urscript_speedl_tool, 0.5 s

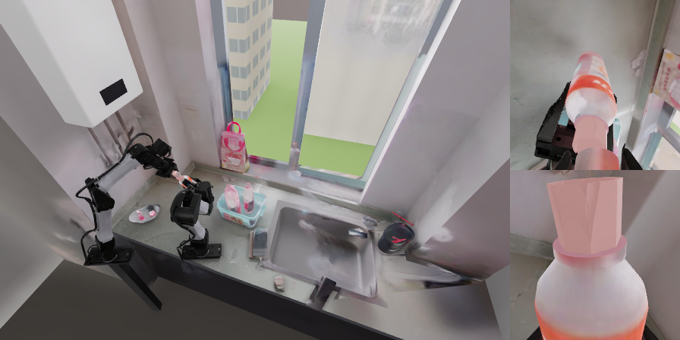R -376 975 901, -73 4 68, 60 -45 66, 58. L -421 876 875, 31 88 35, 31 -44 84, 32. Camera 1165, 0 70 72, 100 0 0

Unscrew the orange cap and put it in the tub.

speedl(in_tool([0.001, -0.001, 0.001, 0.00, 0.00, 0.01]), a=5) # right
rq_move(204) # right
speedl(in_tool([-0.003, 0.000, -0.003, 0.00, -0.01, 0.01]), a=5) # left
rq_move(255) # left
